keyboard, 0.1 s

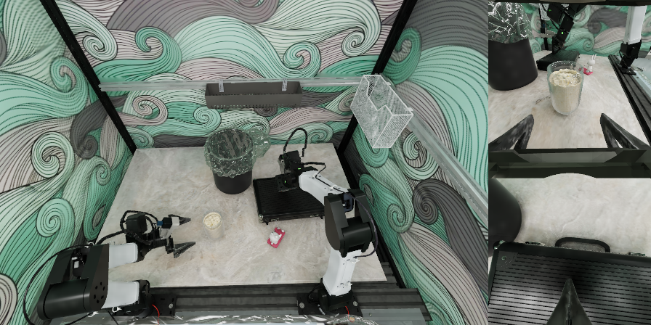R 159 796 566, -12 86 50, 98 1 22, 0. L -216 777 336, 93 19 33, 34 -2 -94, 95. Camera 868, -1 76 65, 100 2 0

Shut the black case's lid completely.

R> r3 s2
